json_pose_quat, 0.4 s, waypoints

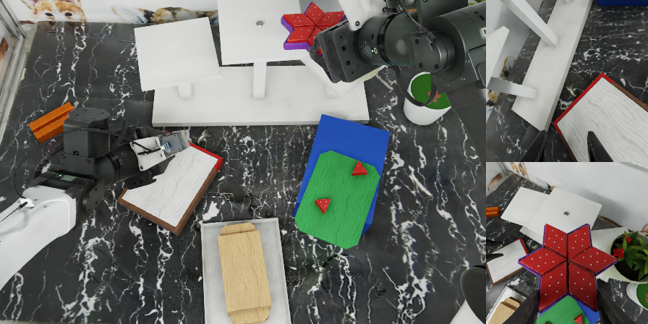R 408 -109 349, 58 37 -72, 54 -84 0, 58. L 372 163 109, 61 -52 -59, -79 -34 -51, 39. Camera -17 6 836, 44 1 -90, 2 -100 -1
{"right": {"position": [0.408, -0.109, 0.349], "rotation": [0.105, -0.891, -0.259, -0.357], "gripper": 0.058}, "left": {"position": [0.372, 0.163, 0.109], "rotation": [0.006, 0.684, -0.573, 0.451], "gripper": 0.039}}

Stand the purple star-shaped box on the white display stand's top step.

{"right": {"position": [0.501, -0.041, 0.289], "rotation": [0.098, -0.887, -0.229, -0.389], "gripper": 0.046}, "left": {"rotation": [0.006, 0.685, -0.573, 0.451], "gripper": 0.040}}
